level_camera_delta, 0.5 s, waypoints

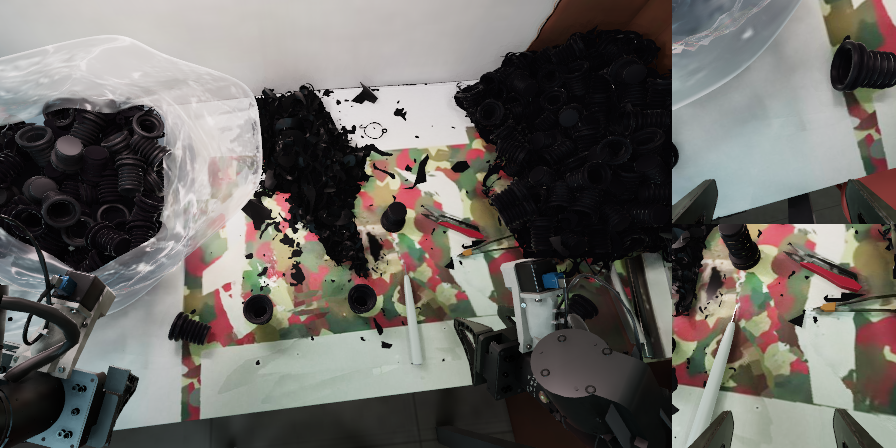R 205 485 81, -26 73 63, 96 13 25, 64. L -245 467 13, 5 97 24, 98 0 -21, 80. Camera 541, 4 92 40, 100 -4 0

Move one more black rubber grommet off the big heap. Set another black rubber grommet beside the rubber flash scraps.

R589483508476570505501 L407493491555507489501
